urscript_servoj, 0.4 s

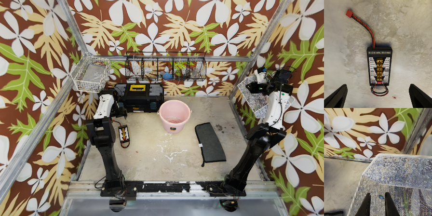R joints -30 128 147 -61 -31 -22, 530 -499 321, 80 14 -59, 13 -99 -5, 17. L joints 8 122 113 -82 1 -10, 402 365 126, -2 -1 -100, 30 -95 0, 89. Camera -117 66 894, 63 0 -78, 0 -100 0
servoj([-0.5170, 2.2419, 2.5696, -1.0720, -0.5408, -0.3869]) # right
rq_move(207) # right
servoj([0.1328, 2.1284, 1.9658, -1.4233, 0.0164, -0.1714]) # left
rq_move(11) # left

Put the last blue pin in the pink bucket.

servoj([-0.5145, 2.4044, 2.7852, -1.2165, -0.5317, -0.4388]) # right
rq_move(210) # right
rq_move(12) # left
